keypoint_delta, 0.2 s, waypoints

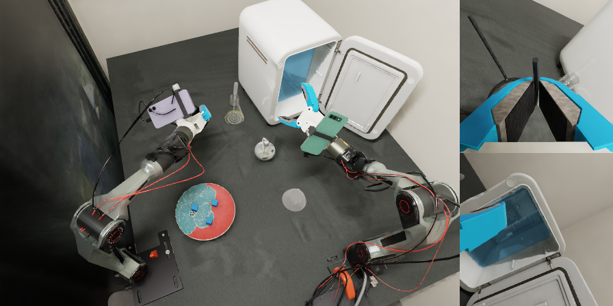R 202 698 658, -46 2 89, 42 -88 24, 128. L -118 754 667, 13 48 87, 86 -49 14, 5. Camera 962, -1 84 54, 100 2 0

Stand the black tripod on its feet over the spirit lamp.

R490479497542500530425472450 L518428470517472506538481504
